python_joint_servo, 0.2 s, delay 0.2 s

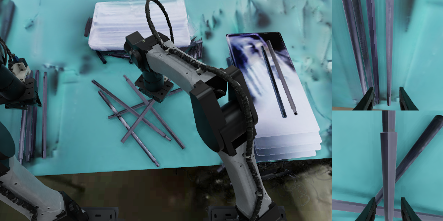R joints 35 133 110 -66 2 69, 373 26 34, 3 -2 -100, -55 -83 0, 37. L joints 27 110 85 -64 1 16, 321 393 79, 1 0 -100, 20 -98 1, 38. Camera 3 -1 709, 43 -1 -90, 0 -100 1
right.servo_j([0.611, 2.319, 1.916, -1.153, 0.026, 1.197])
right.gripper.move(0.037)
left.servo_j([0.475, 1.917, 1.481, -1.121, 0.009, 0.279])
left.gripper.move(0.038)

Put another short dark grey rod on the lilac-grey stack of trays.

right.gripper.move(0.000)
left.servo_j([0.474, 1.923, 1.481, -1.119, 0.014, 0.278])
